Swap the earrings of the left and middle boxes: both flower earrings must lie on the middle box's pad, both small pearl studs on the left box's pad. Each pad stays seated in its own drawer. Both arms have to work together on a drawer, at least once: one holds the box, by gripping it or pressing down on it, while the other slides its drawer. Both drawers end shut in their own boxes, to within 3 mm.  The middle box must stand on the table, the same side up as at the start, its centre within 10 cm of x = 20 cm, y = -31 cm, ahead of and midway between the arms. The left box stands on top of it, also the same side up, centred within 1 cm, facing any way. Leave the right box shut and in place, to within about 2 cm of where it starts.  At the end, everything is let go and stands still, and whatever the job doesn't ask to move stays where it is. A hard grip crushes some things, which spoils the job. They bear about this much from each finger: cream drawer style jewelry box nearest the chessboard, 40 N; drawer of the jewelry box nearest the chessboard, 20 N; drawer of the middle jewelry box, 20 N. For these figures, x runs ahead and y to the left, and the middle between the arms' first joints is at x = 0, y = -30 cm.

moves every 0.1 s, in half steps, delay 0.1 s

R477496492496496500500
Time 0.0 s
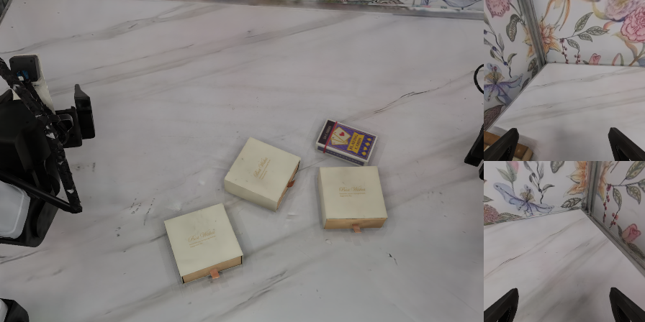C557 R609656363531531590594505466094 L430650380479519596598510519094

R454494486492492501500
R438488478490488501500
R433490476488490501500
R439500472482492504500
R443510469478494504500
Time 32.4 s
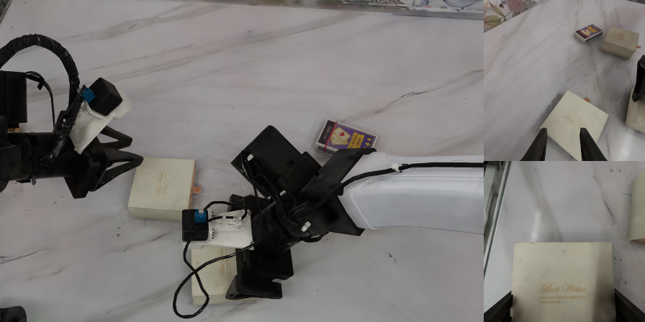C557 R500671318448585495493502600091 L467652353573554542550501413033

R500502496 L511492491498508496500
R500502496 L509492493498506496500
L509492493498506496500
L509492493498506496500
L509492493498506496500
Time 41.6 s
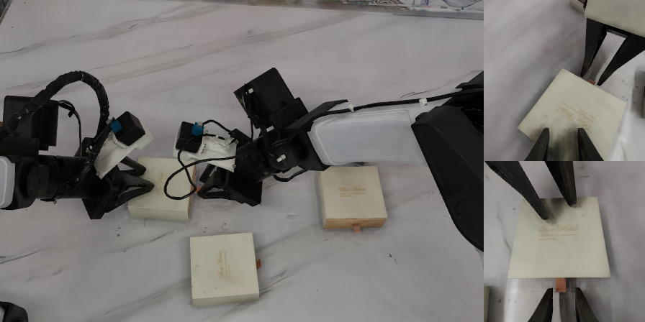C557 R489674351431572504508502600024 L469669352570562536547499412031

R486500499 L500508500
R492500499 L500508500
R492500499 L500508500
R494500501 L500508498
R494500501 L500508500
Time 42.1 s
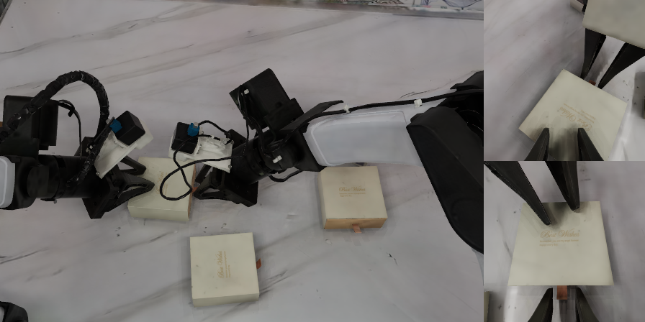C557 R488674350430572504508502600024 L469669352570561537547499412031

R496500502 L500508500
R496500502 L500508498
R496500502 L500508500
R496500500 L500508500
R496500500 L500508500
L500508500
L500508500
L500506500
L500506498
L500506498
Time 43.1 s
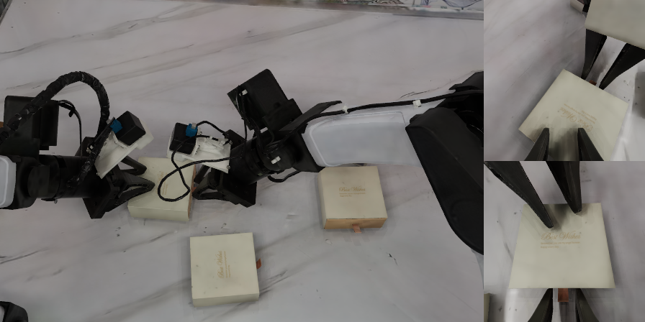C557 R487674350431572504508501600024 L469670352570561537546500411031

L500506496
L500506496
L500506496
L500506496
R500500500500498500495 L500506496
R500500500500498500495 L500506496
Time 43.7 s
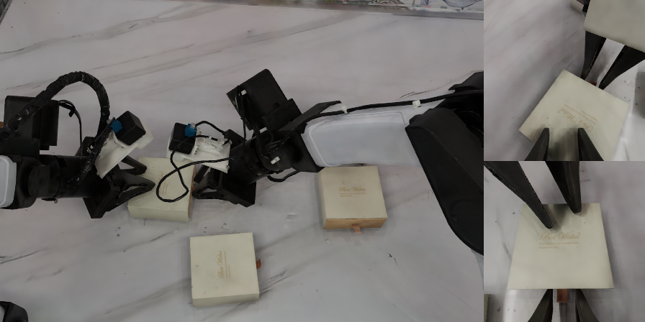C557 R487674351431572505508501600022 L469670352570561537546500411031

R500502500500498500493 L500504496
R502502498500500500493 L498504496
R502502498500500500493 L498504496
R502502498500498500494 L498504496
R504502498 L500506496
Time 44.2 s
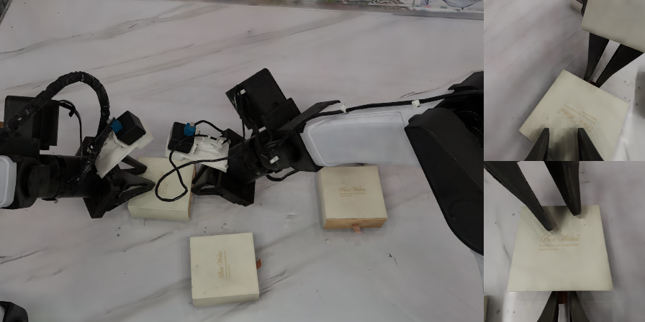C557 R487674351431572505508501600010 L469670353570561537546500411031

R504502500 L500506496
R504502500 L498504496
R504502500 L498504496
R504502498 L498504496
R504502500 L500504496
R504502500 L500504496
R504502500 L500504496
R502502498 L498504496
R502502498 L498504496
L498504496
R504502500 L498504496
L498504496
R502502498 L500504496
L500504496
R502502498 L500504496
L498504496
R506502497 L498512496
R508502497 L498518496
R522504496 L500518496
R535504493 L497518494
R549506489 L495518490494498505500
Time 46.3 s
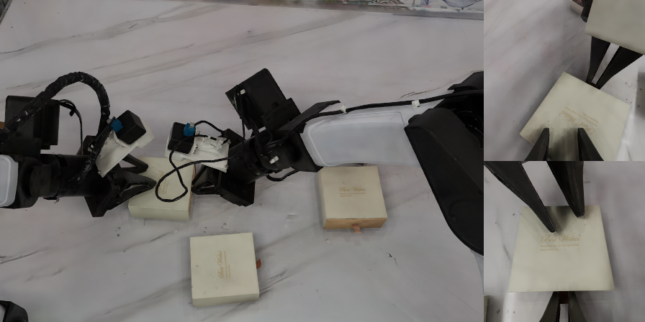C557 R487674351430571505507500600010 L470670353571560537546500411031

R563506488 L493518491494498505500
R571506489497502494500 L493518491494498505500
R571506487495502494500 L493518491494496505500
R569506487495502494500 L493518489494496505500
R565506488495502492500 L493518489494496505500
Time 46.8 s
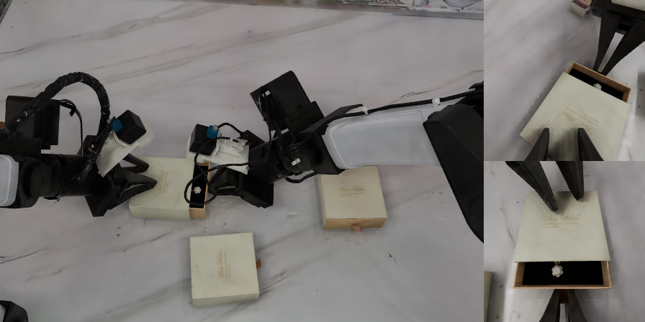C557 R495674350428570505506500600010 L470670353572559537545501411030

R559506486497502492500 L493518491494496505500
R547506487495502492500 L493518491492496505500
R537506486495502492500 L493518491492496505500
R531504487495502492500 L491512491492496505500
R529504487495502492500 L491506491492496505500
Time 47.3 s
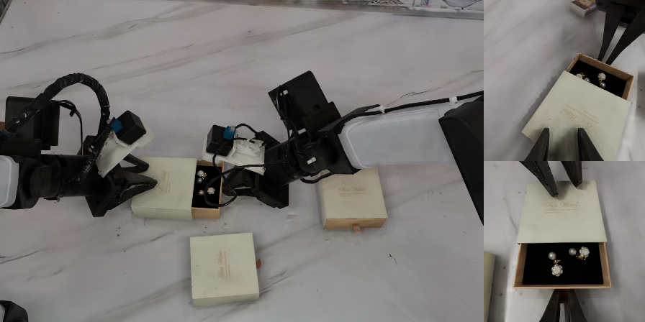C557 R499674350428569505506499600010 L470670353572559537545501411030

R529506487495502492500 L493500491492496505500
R529504487495502492500 L493492491494498505500
R529504487495502492500 L493488493494496505500
R529504487495502492500 L495486494
R529504487495504492500 L498488498
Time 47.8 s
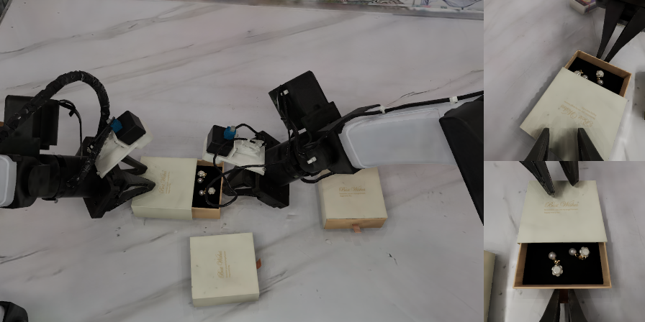C557 R499674350428569505506499600010 L469670352570562536546499411030

R527504487495504492500 L498488502
R527504487495504492500 L498488504
R527504487495504492500 L498488504
R527504487495504492500 L498488504
R527504487495504492500 L499488506
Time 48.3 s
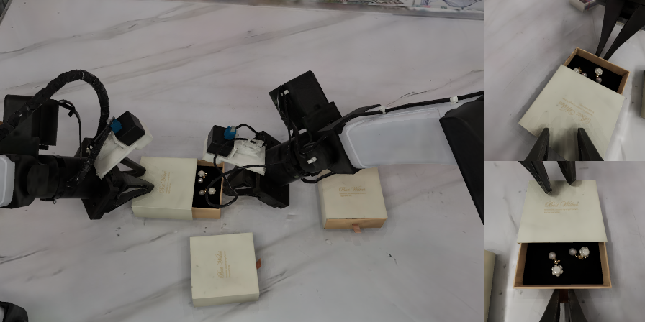C557 R500675350428570505506499600010 L469670351569563535547498412030

R523504490495502492500 L501488508
R516504495 L501488510
R508504495 L503486510508502499500
R504504498 L503486512508502499500
R504504498 L503486512508502499500
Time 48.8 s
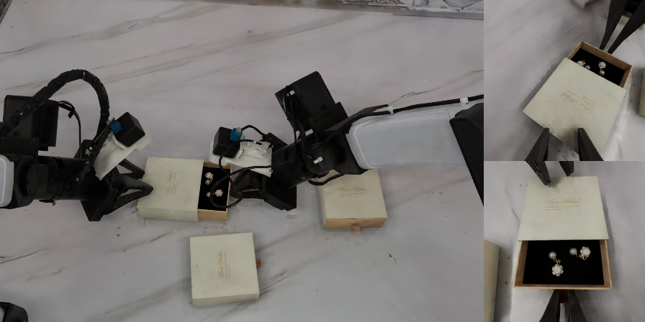C557 R502675349430571505507500600010 L468670351569564535547496412030

R504504498 L501486512508500499500
R504504498 L501486512508500497500
R504504498 L503486512508502497500
R504504498 L503486512508502499500
R504504498 L505486512508502499500
R504502498 L503486512508502499500
L503486512508502499500
L501486512508502499500
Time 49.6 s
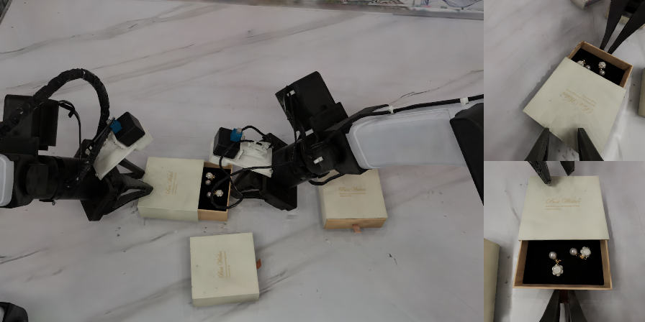C557 R502675349430572505507500600010 L468670351569564534547496412030

L503486512508502497500
L503486512508500497500
L507464509508502497500
L509444507508502499500
L523442508510506499500
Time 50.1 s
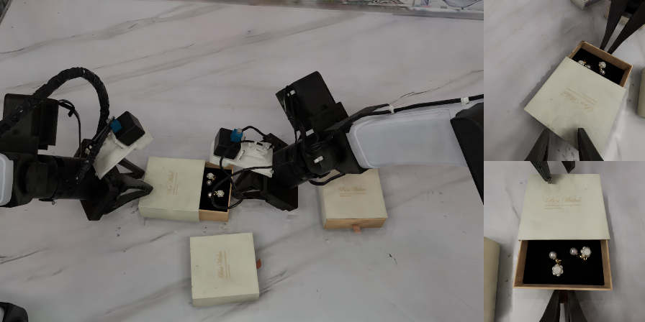C557 R503675349431572504507501600010 L468668350569564534548496412030

L541452510510510497500
L541488506504510498500
L529508507502506498500
L513508513
L510506517510500497500
